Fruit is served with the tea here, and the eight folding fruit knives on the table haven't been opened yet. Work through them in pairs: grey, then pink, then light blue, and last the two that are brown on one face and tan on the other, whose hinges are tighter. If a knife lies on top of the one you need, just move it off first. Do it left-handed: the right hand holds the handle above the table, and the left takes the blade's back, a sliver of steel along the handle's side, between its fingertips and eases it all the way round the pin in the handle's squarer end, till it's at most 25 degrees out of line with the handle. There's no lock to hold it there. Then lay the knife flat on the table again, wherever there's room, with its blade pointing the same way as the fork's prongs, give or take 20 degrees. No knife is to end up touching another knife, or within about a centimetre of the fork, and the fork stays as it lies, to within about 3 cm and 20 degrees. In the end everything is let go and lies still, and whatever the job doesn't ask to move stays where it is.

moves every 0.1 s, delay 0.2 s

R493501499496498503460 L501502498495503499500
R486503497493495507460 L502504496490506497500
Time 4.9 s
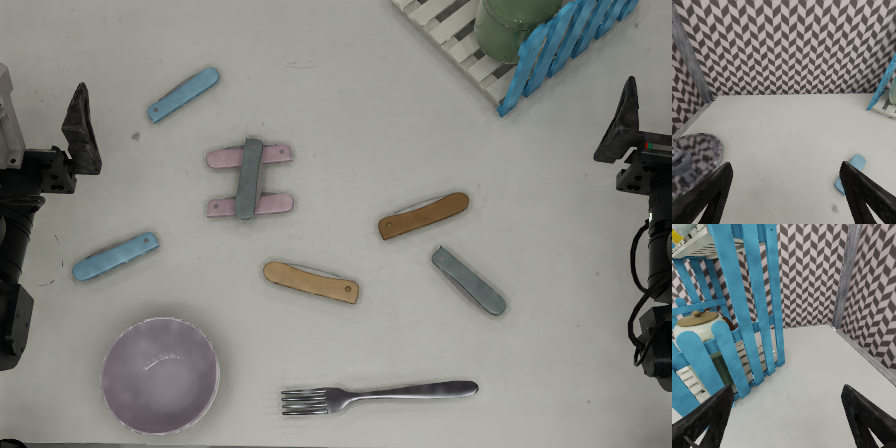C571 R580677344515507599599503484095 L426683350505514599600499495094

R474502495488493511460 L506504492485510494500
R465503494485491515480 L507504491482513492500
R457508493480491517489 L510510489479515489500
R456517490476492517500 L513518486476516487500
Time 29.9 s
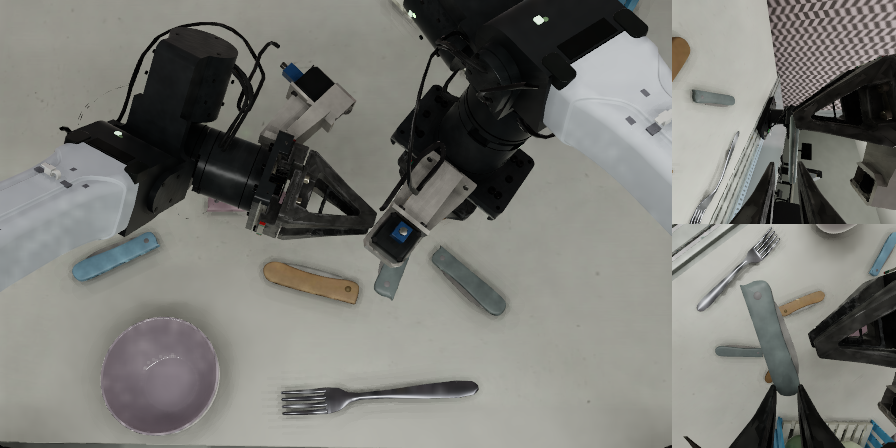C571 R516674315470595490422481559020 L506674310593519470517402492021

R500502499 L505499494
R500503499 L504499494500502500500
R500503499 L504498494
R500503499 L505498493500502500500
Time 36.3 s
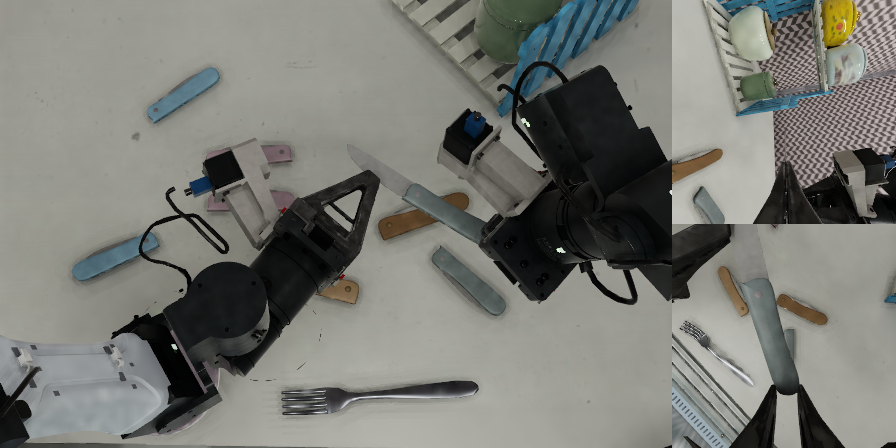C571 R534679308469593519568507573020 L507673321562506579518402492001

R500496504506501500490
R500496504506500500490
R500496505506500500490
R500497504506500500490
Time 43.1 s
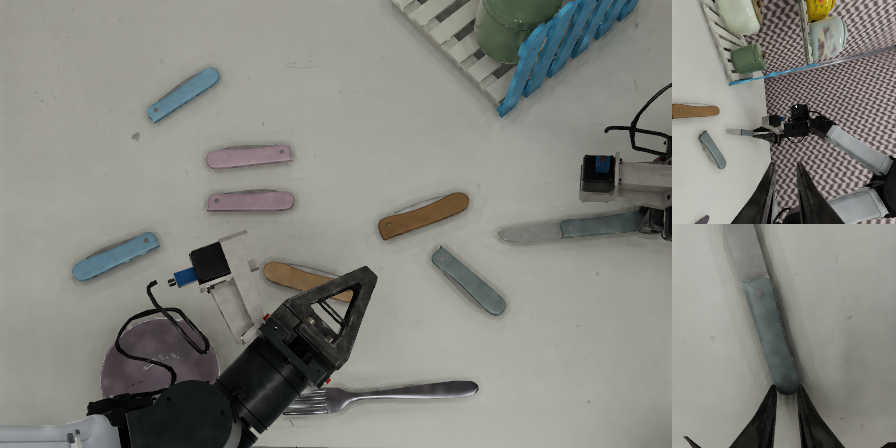C571 R579710323481598504514498599019 L506670298568501573515402487020

hold
R500500499500500500517
R500500499500500500517
R500499500500500500515
R500498500
R500492500
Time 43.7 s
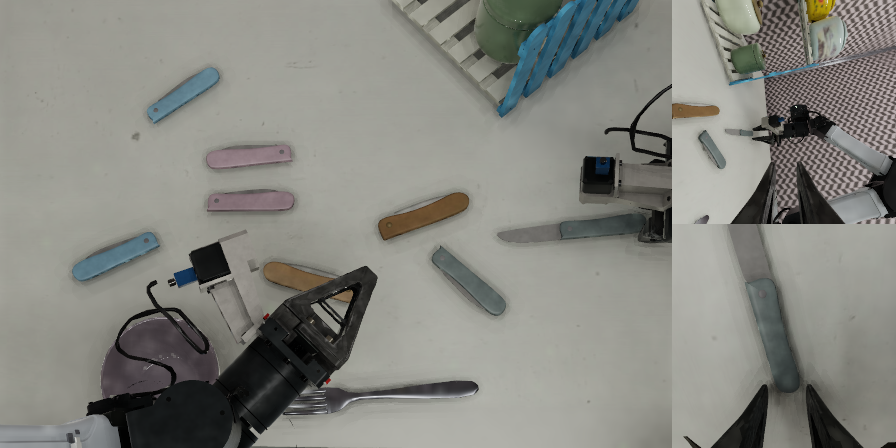C571 R579710323481598504514499599035 L506670298568501573515402487020

R500486501
R501472502
R501458505
R490453499501503497500
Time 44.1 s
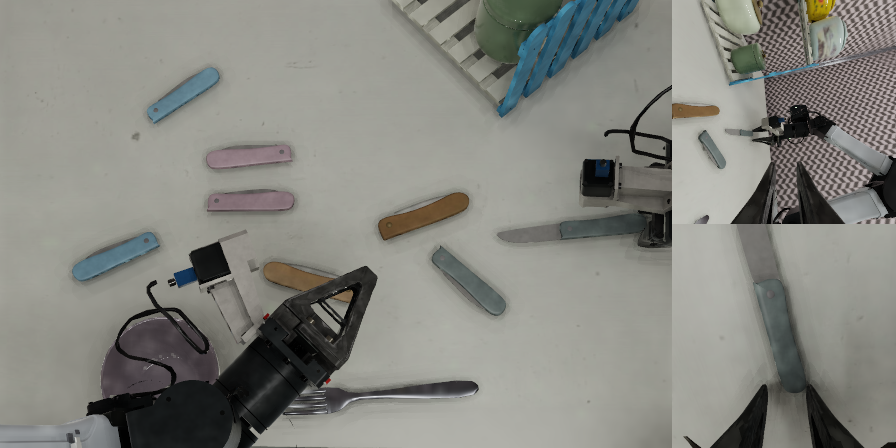C571 R579708322480598501514502599035 L506670298568501573515402487020

R478455489498507495500
R467466479495510494500
R463474475494511493500
R466478476495513492500
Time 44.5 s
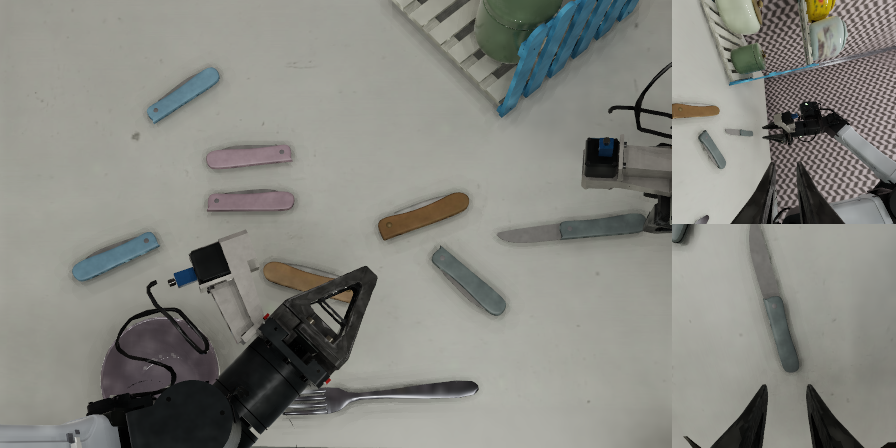C571 R573697320482598500515503599035 L506670298568501573515402487020

R479483484497512493500
R479488483498513492500
R477492483499514492500
R468492480500513491500
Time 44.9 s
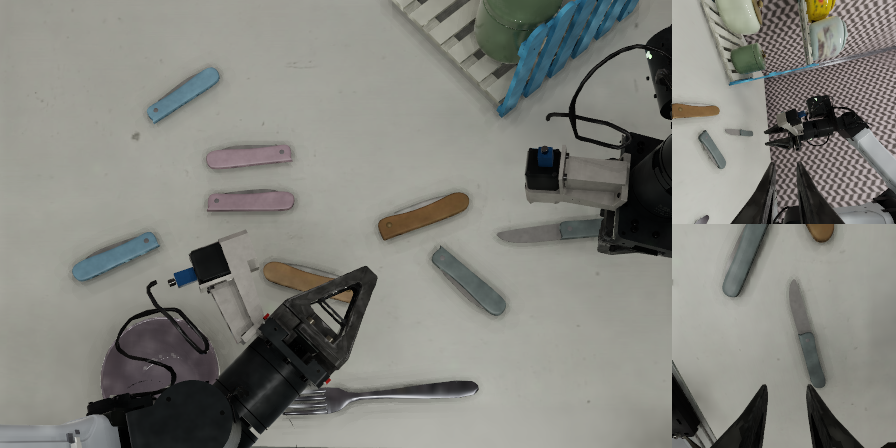C571 R562693314486599495523508597035 L506670298568501573515402487020

R477492485502511493500
R479497487503513493500
R481502488504513493500
R477504488504512493500
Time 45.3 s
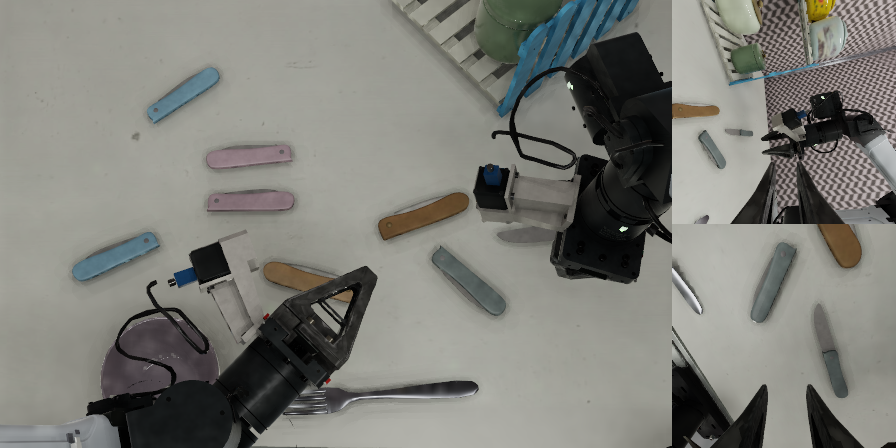C571 R553693308492599493529509595035 L506670298568501573515402487020

R478503493506511495500
R484500500507511496500
R488502503507510497500
R491503504507508497500
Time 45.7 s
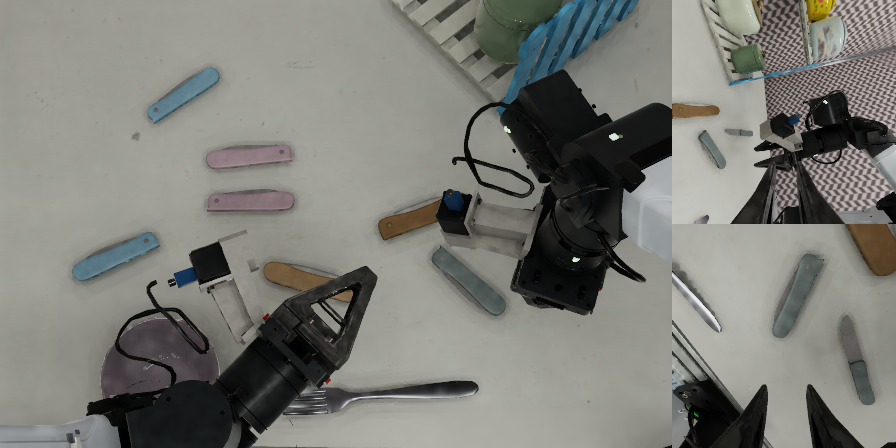C571 R545696302497600491536509593035 L506670298568501573515402487020

R492504504507507497500
R492504504506506498500
R492504505506505498500
R492504505506504498500
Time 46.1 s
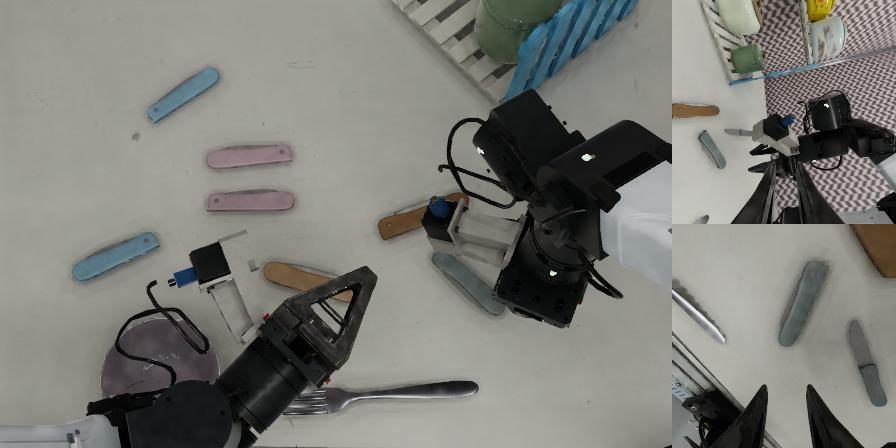C571 R543697300499600493541507591035 L506670298568501573515402487020

R492505505506504498500
R494504505506504498500
R496502507505503498500
R497500508505502499500
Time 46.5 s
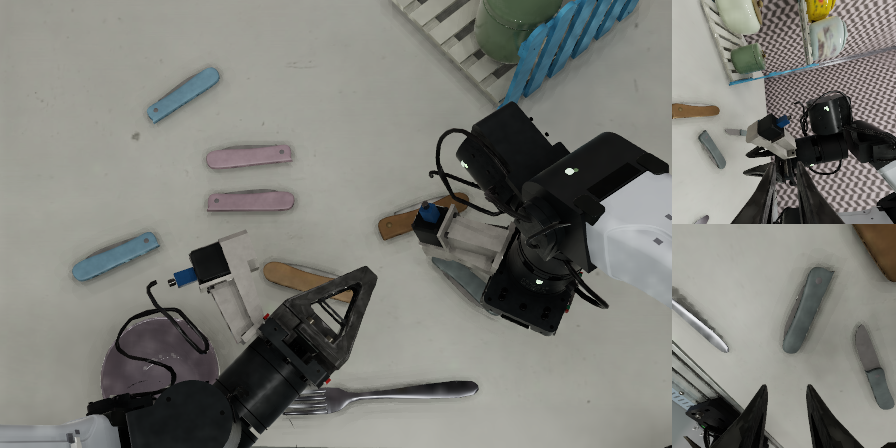C571 R541699299500600494544505590035 L506670298568501573515402487020

R497500508505501499500
R497499508505501499500
R497499507505501499500
R497499507505501499500
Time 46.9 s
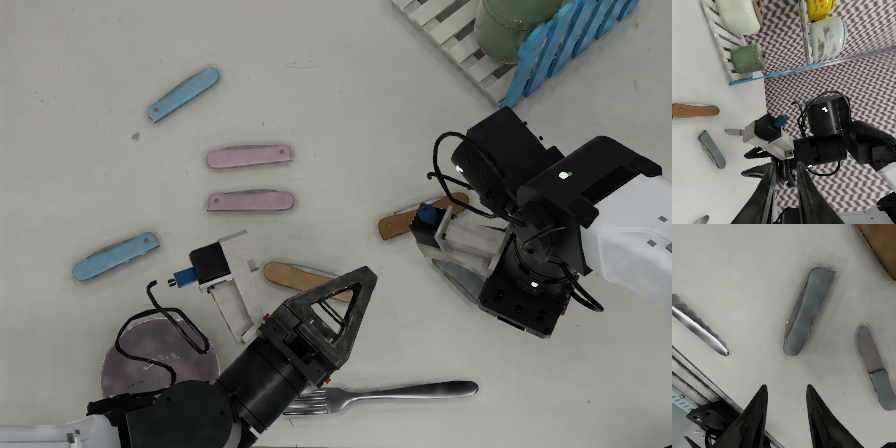C571 R541699299500600494545505589035 L506670298568501573515402487020

R497499507505501499500
R498499507505501499500
R498499507505500499500
R498499507505500499500
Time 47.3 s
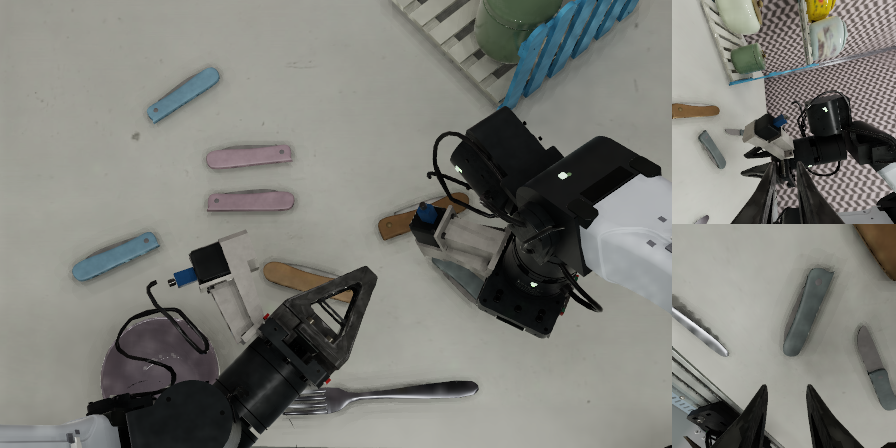C571 R541699299500600495545505589035 L506670298568501573515402487020

R498499507505500499500
R498499507504500499500
R498499506504500499500
R498498506504500500500
R498498505504500500500
R498498505503501500500
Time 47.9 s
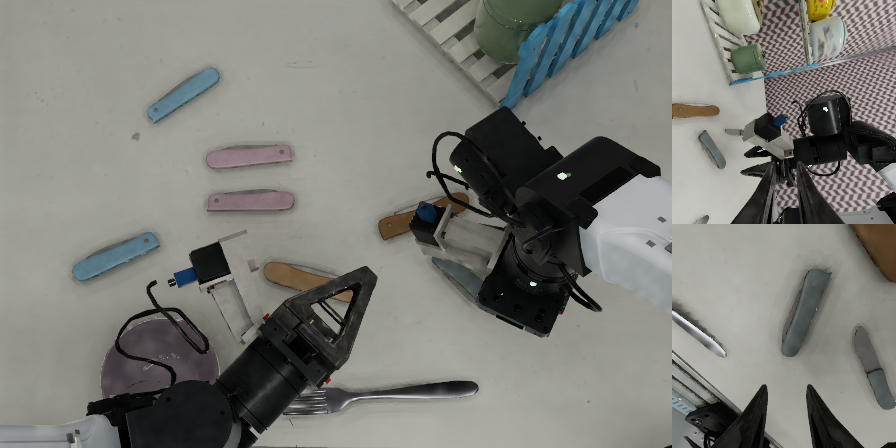C571 R541699300501600496545503589035 L506670298568501573515402487020

R498498505503501500500
R498498505503501500500
R498498504503500500500
R498498505503500500500
R498498504503500500500
R498498504503500500500
R498498504503500500500
R498498505503500500500
R498508504503501500500
R498516504503501500500
R498521503
R497519504
R496515506503501500500
R496512507504501500500
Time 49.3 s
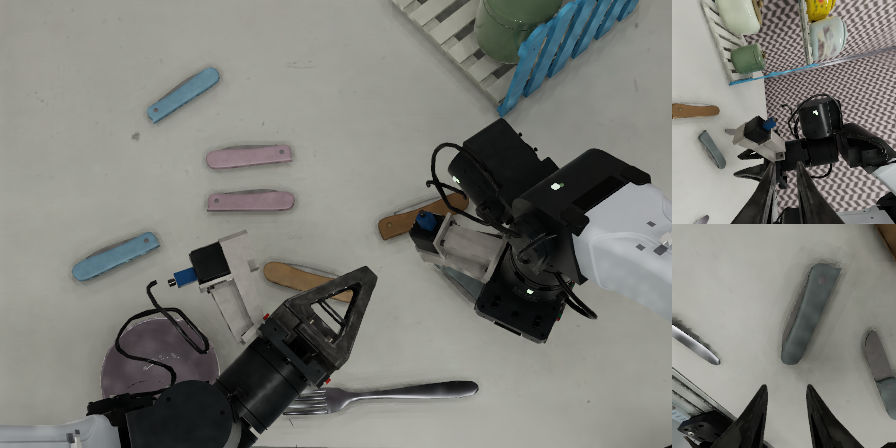C571 R542705299502600495545504589035 L506670298568501573515402487020

R496510506503501500500
R497510505503501500500
R497507505
R498507504
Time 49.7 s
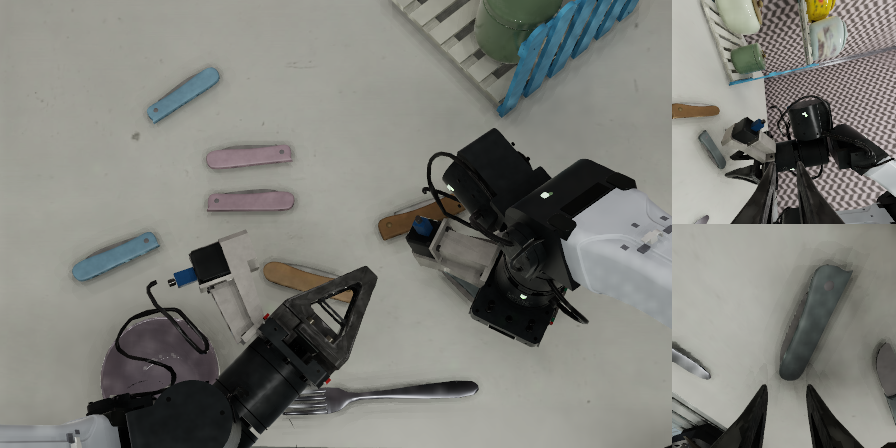C571 R541708300501600496546503589035 L506670298568501573515402487020

R498508504
R499506503
R499504503
R498501504
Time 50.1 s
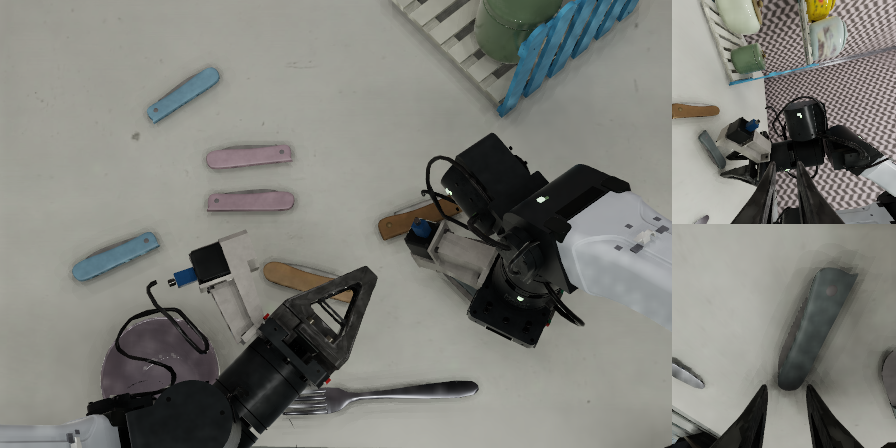C571 R541711300501600497546502589035 L506670298568501573515402487020

R498501504
R499501503
R499501503
R499500503
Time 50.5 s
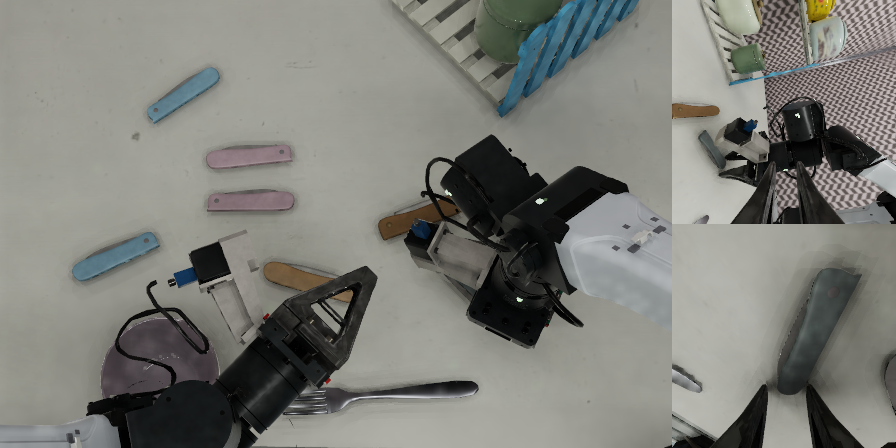C571 R541711300501600497546502589035 L506670298568501573515402487020

R499500502
R499500502
R499501502
R499500502
R500500502
R499500502
R500501502
R500500503
R500501502501501500465
R499501503501501500465
R499501502501501500481
R499500502501501500481
R499500503501501500481
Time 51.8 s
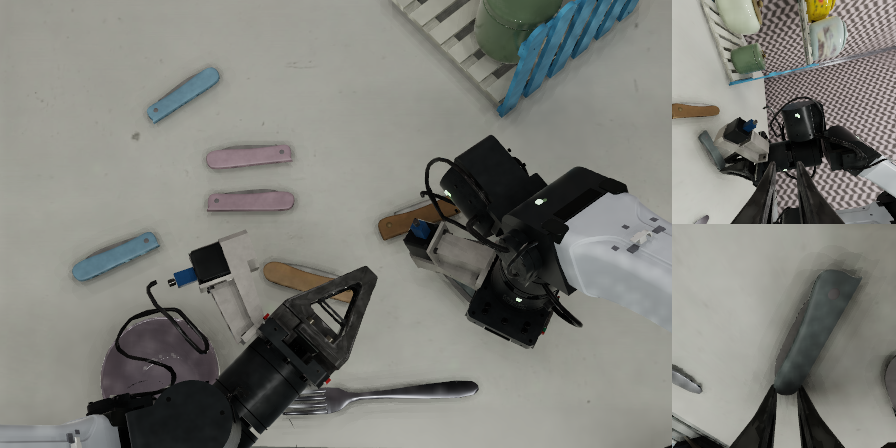C571 R541711300501600497546502589019 L506670298568501573515402487020

R499500503
R499494503
R499488503
R499473503
R499459503
R498463504503501501490
R497462502504502501490
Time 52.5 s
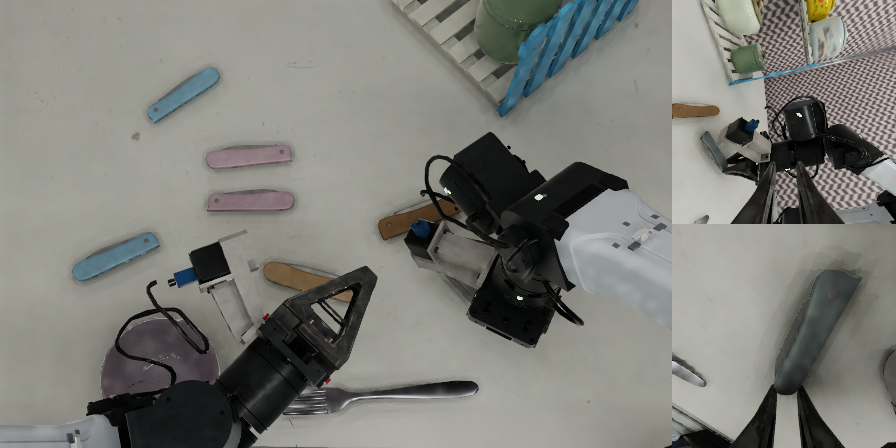C571 R541707300502600496546503589019 L506670298568501573515402487020

R497464499504503501490
R492457499505504503490
R488450502508505505490
R489456501507505504490
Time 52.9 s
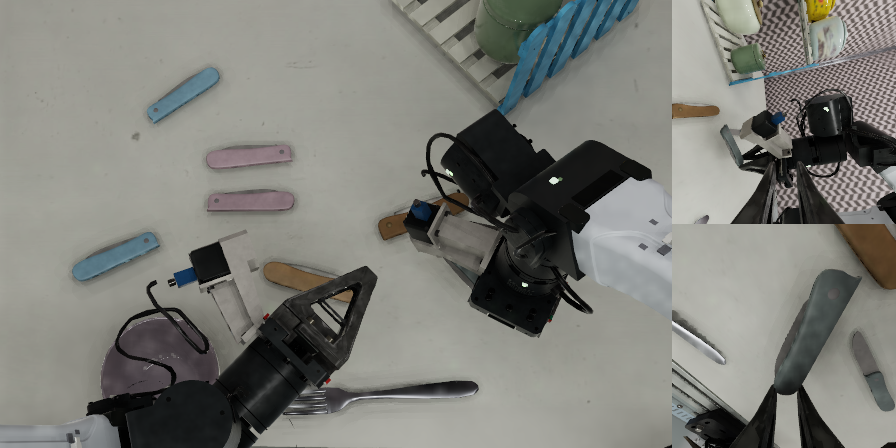C571 R539697301500600499547501588019 L506670298568501573515402487020

R489460500506505504490 L511501502500502500500
R490465500505505504490 L519501503500503500500
R490466501506505504490 L525501504500504500500
R491468502506505505490 L526499503500505500500
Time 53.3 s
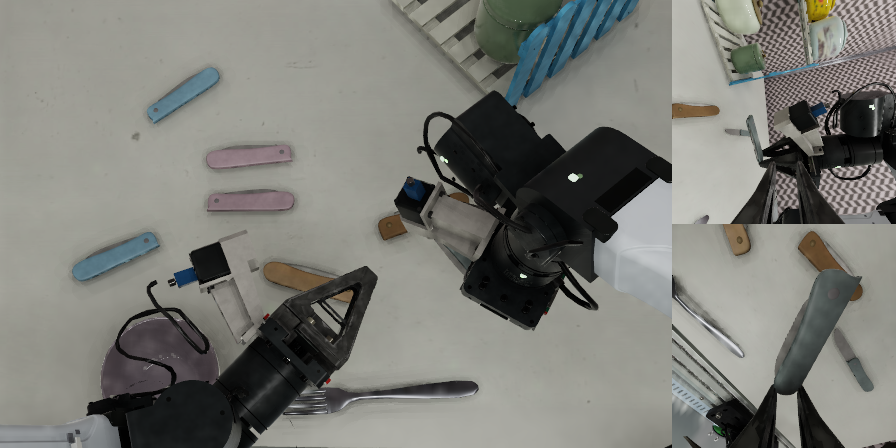C571 R535686301496600504550499587019 L507671298569501573516402487020

R494475501505504504490 L518497503500504499500
R495479502505504504490 L515498505
R495481502505504504490 L514501507
R494481503506503504490 L515502508
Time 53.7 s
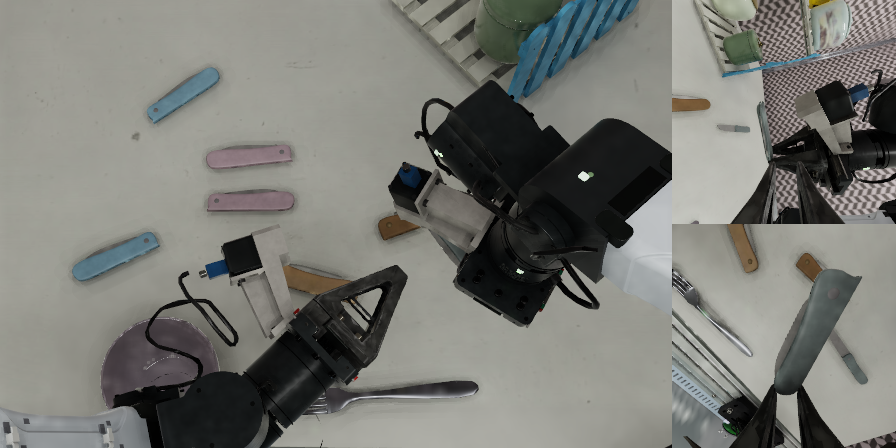C571 R533680301494600506553498585019 L513671299571501570515402486020

R493480504506503505490 L514501507499502500500
R494480504506503505490 L513500507
R494480505506502505490 L513501507
R494480504506502505490 L513504507
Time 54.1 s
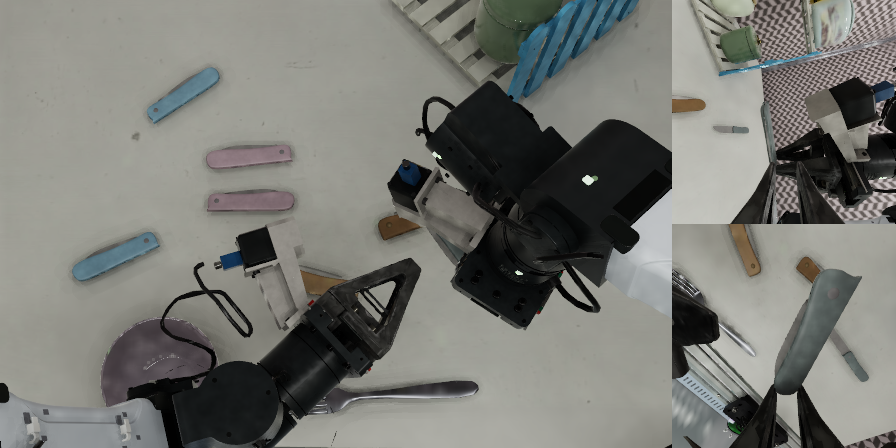C571 R532678300492599508554498584019 L515670300572500570514402486020

R494482504506502504490 L511505505
R495485504505502504490 L508504504
R496487504505501503490 L506504503
R497487505505501503490 L505505503
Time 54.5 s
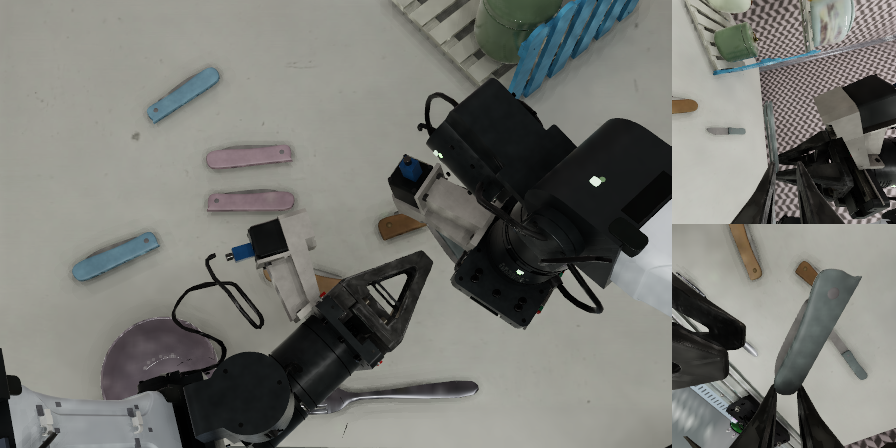C571 R532676300492599508555498583019 L517670301572500569514402486020

R497487505505501503490 L505505503
R497487505505501503490 L505505503
R497487505505501503490 L505505503
R497488505505501503490 L505505503
R497489504504501503490 L504504503
R498493503503501502490 L502502502
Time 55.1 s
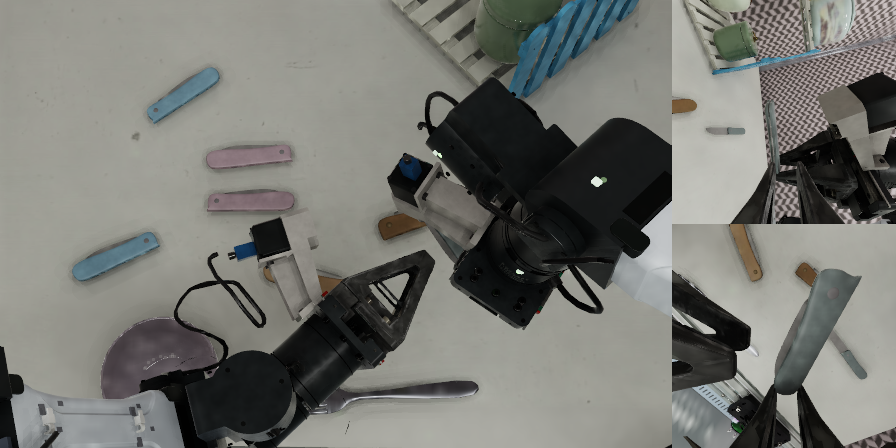C571 R531675301490599510556497583019 L518670302572501569515402486020

R498497502 L501501501
R498497502
R498497502
R499497502
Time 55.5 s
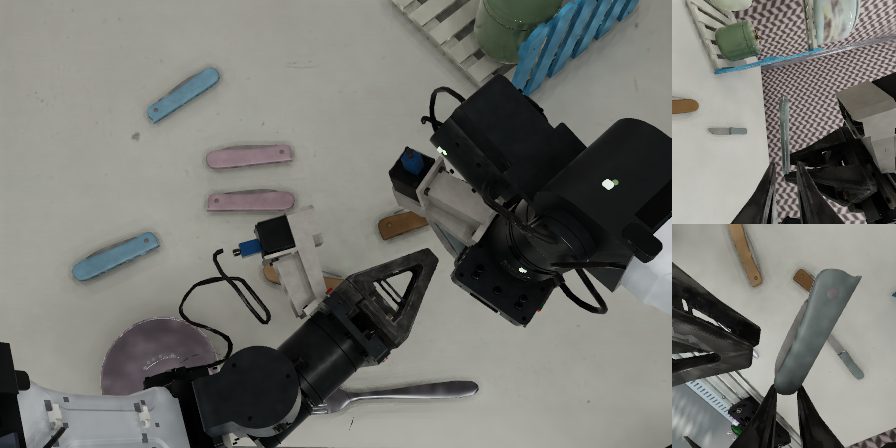C571 R531674301489599511556497583019 L518671302573502569515402486020

R499497502
R499497502
R499497502
R499497502
R498497502
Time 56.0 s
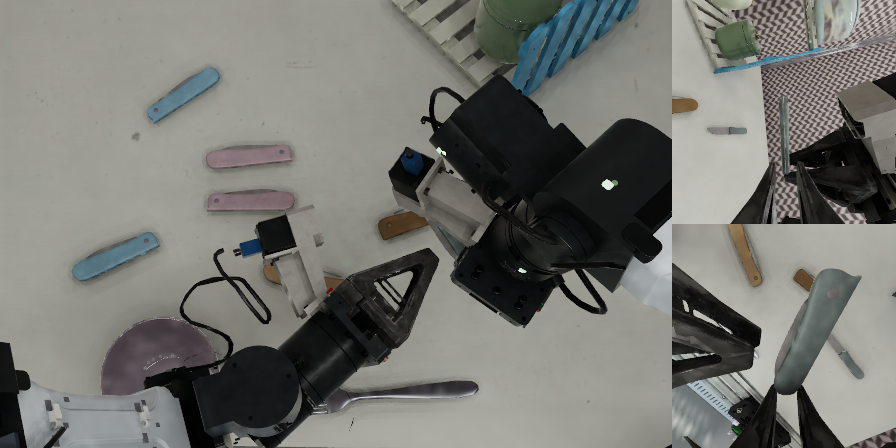C571 R531674301490599511556497583019 L519671302573502569515402487020

R498498502
R498499501
hold
hold
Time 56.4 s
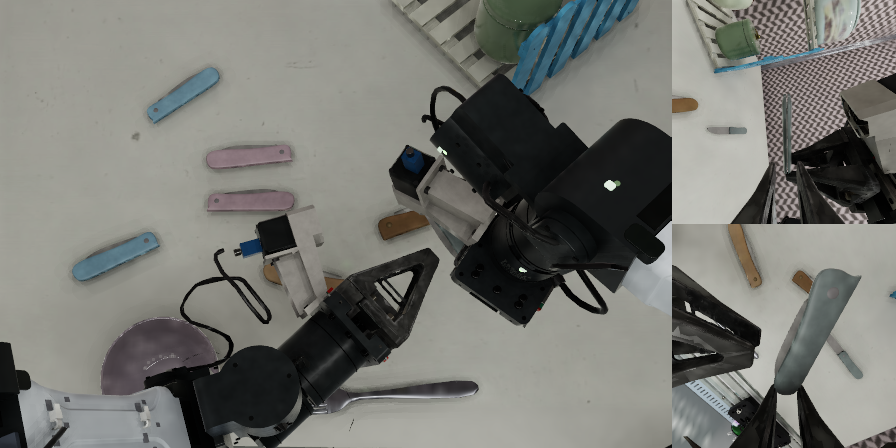C571 R531673301489599512556496583019 L519671302573502569515402487020

R497499499501498501490
R495499497501497501490
R494500496501497501490
R494501496500497500490
R494501496500497500490
R495501497
R496501498500498500490
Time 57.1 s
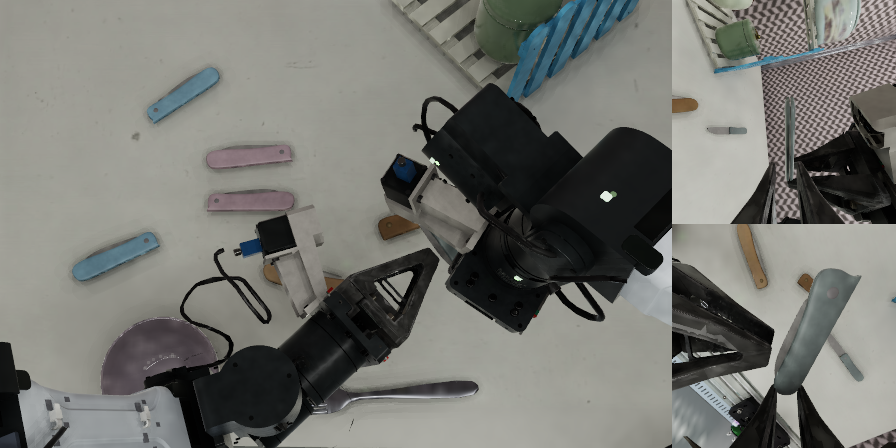C571 R529673299488599512553496584019 L519671302573502569515402487020

R498501500
R498501501
R499501501
R499501501
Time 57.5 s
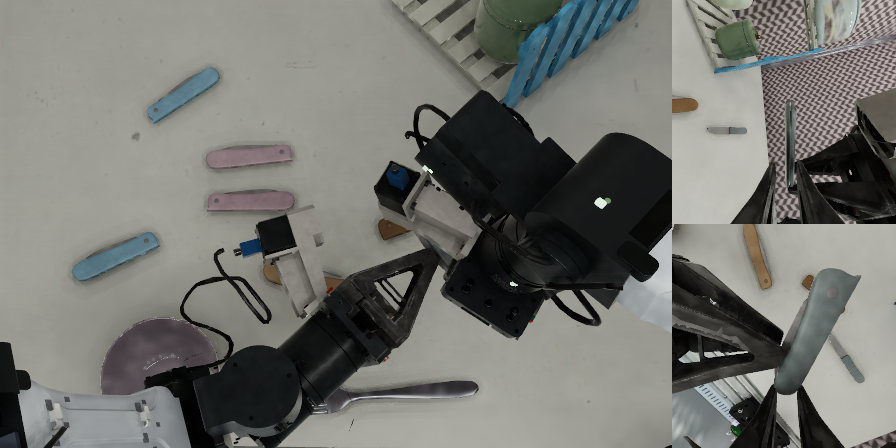C571 R528673299488599512552496585019 L519671302573502569515402487020

R499501501
R499501501
R499501501
R499501501
R499501501
R499501500
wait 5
L500500500500501500481
L500500500500501500481
L500500500500500500493
L499503500
L499503500
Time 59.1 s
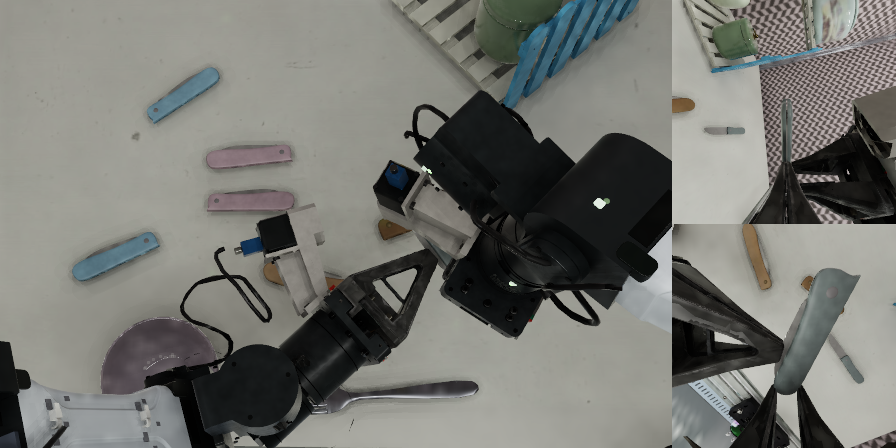C571 R528673299488599512552496585019 L519670302573501568514402486001

L499503500
L499503500
L499503500
L499503500
L499503500
R501501500500497499490 L499502498500502501500
R502501500500495499490 L498502496499504502500
R505501500501490498490 L497502493499507502500
R507501499502485497490 L495502489498511503500
R510500498502479496490 L494502484498516504500
R512500497503475496490 L494502480497520505500
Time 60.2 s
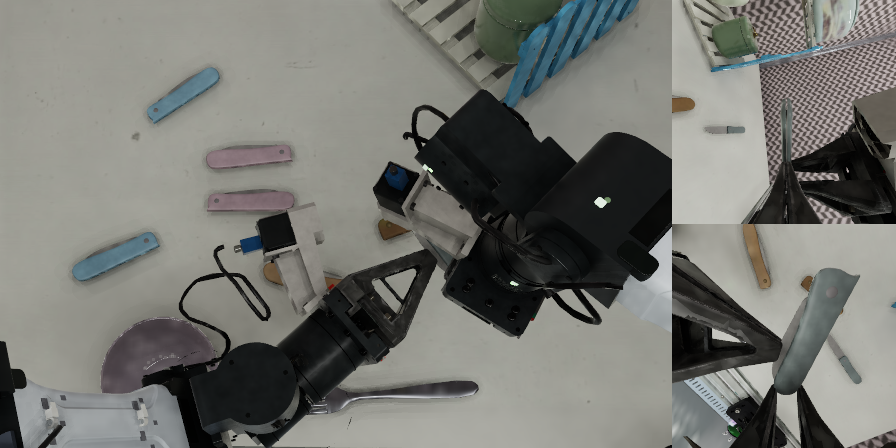C571 R529673299489599513546494589019 L518670301576502565514402486001

R514500497503472495490 L495502477497523505500
R515499496503471494490 L495502476497524505500
R514499497503470494490 L495503475497524505500
R513499496503469494490 L495503475497524505500
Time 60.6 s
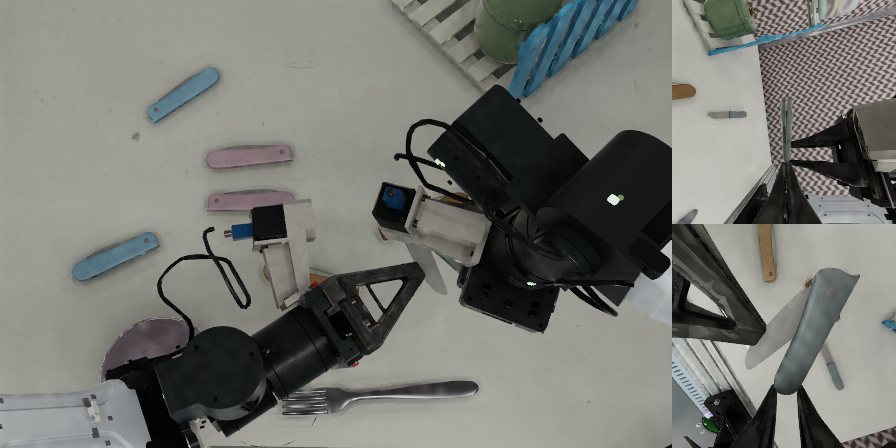C571 R531673300489598513528490596019 L516670298585506552515402486001

R512499496503469494490 L495503474496525505500
R511499496503468493490 L494503474496525505500
R508499496503468494490 L494503474496525505500
R506498496502468494490 L494503474496525505500
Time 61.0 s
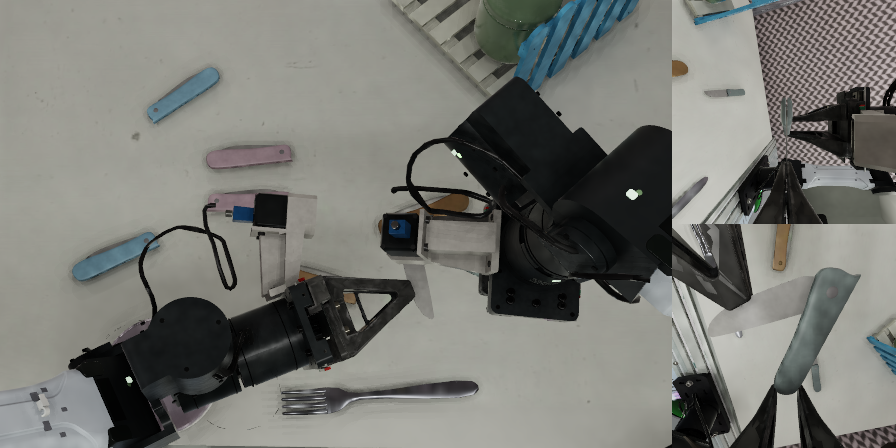C571 R533672301490598515502486599019 L514669293594510533516402486001

R504497496502468494490 L494502475497525505500
R503496496502468495490 L494501476497525505500
R501495497502469495490 L495500478497524505500
R499494497502469495490 L494499479497524505500
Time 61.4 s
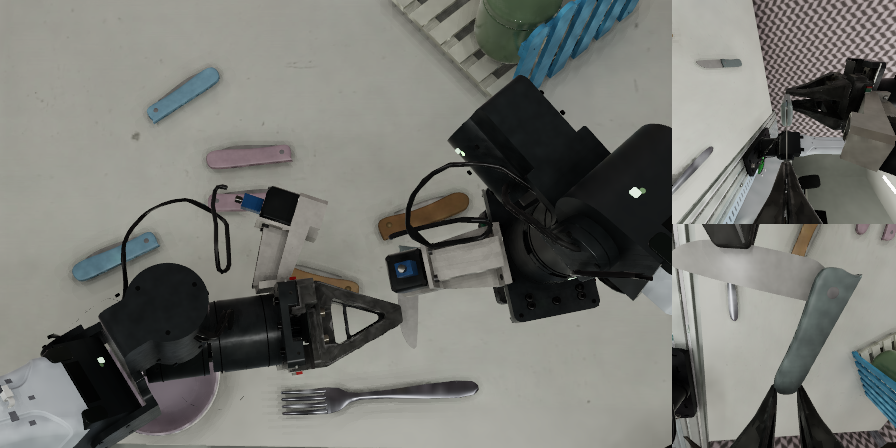C571 R534672301492598516470483594019 L511670288599515508516402486001

R497493497502469496490 L494499480497523505500
R495494496501469496490 L493499480497523505500
R493495495501469495490 L493500480497523505500
R491496495501470495490 L493501481497523505500
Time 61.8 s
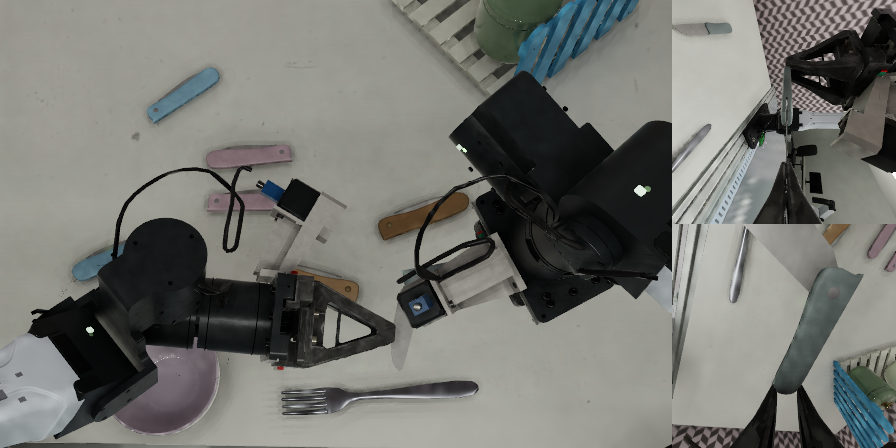C571 R534670302492598518448481583019 L509669284598518489516402485001

R491497494500471494490 L493502482497522505500
R490497493500472495490 L493502484497521504500
R491498493499479497490 L494502487498515503500
R491498492499480497490 L495502489499514503500
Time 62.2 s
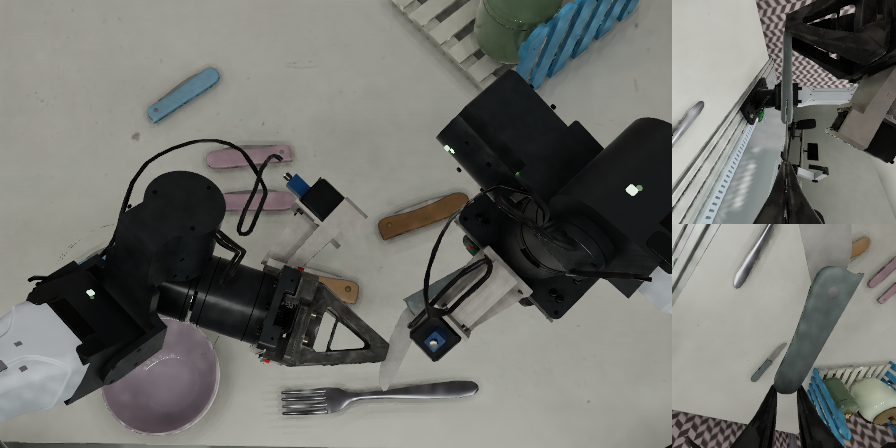C571 R532669302493598519426483565019 L508668280592521467516402485001

R491498493499481497490 L495502490499513503500
R491498494499483498490 L495502493499512503500
R492499494498485498490 L495502493500510503500
R494500494498490499490 L496502495500506502500
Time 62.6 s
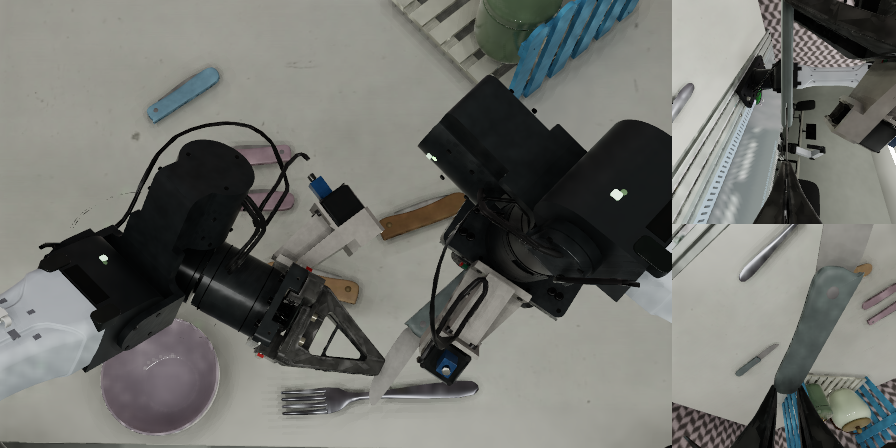C571 R530668301493598519415484550019 L507667278586521454516402485001

R496500494497494499490 L497503497501503502500
R498500494497497500490 L498503498
R499500495497499500490 L498503499
R499500496 L499502500
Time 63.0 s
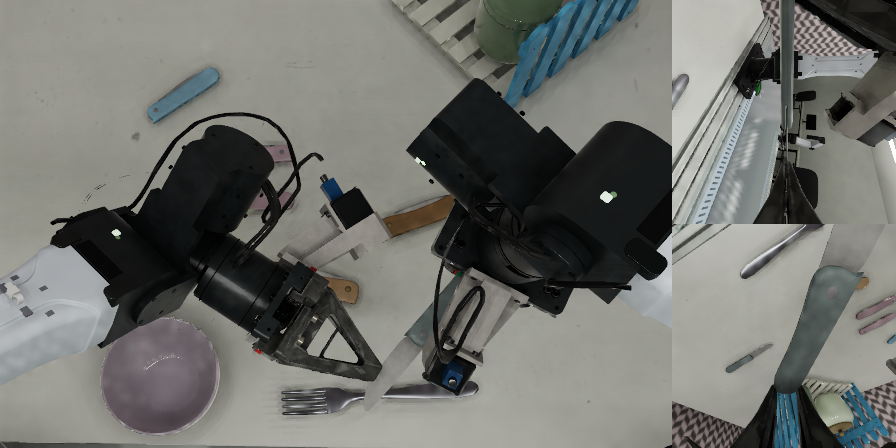C571 R528668301493598520411485543019 L506667277583522449516403484001

R499499496 L499502500
R500500496 L499502500
R500499496
R500499496
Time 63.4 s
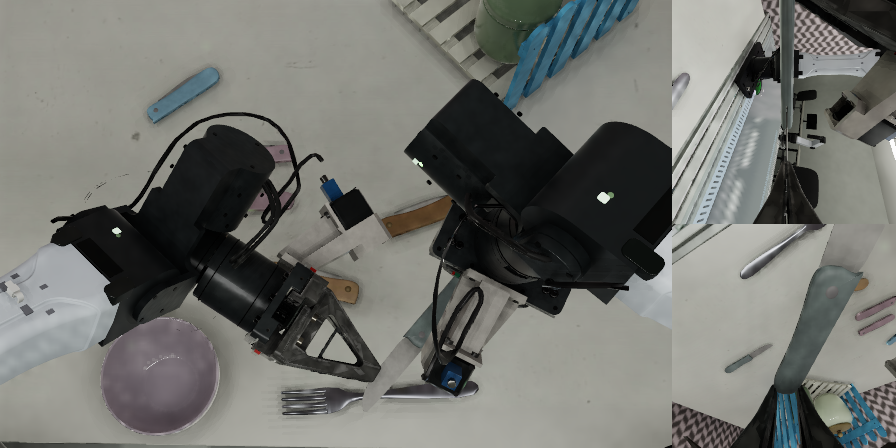C571 R528668301493598519411485543019 L506668276583522449516403484001

R500499496
R500499496
R500499496
R500499496
R500499496
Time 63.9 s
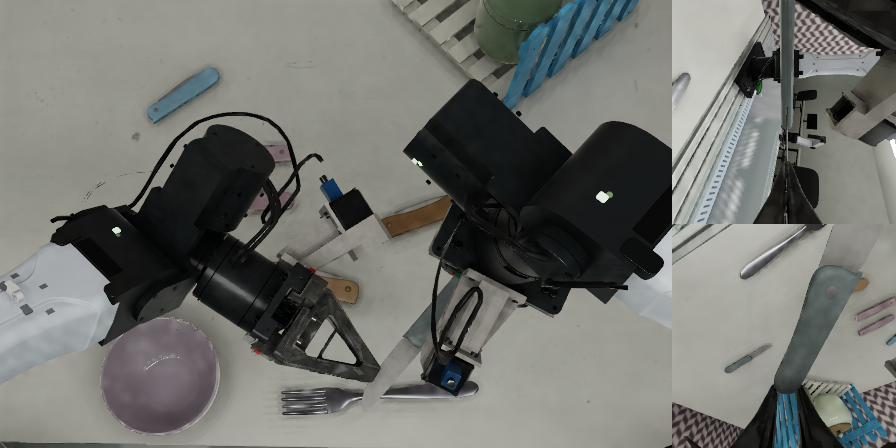C571 R528668301493598519411485543019 L506668276583522449516403484001

R500500496
R500500496
R500500497
R501500497 L500501500500499501520
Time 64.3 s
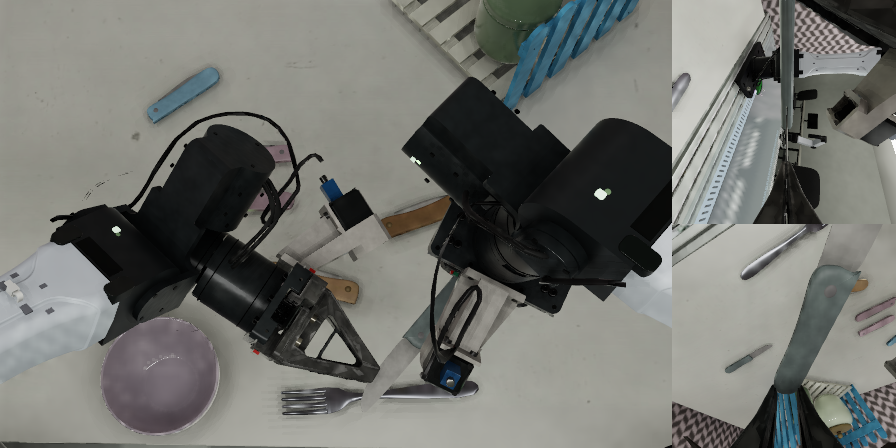C571 R528668301493598519411485543019 L506668276583523449516403483001

R501500497 L500501500500499501520
R500500497 L500500500500500500514
R502501499 L500497498
R502501500 L500496498
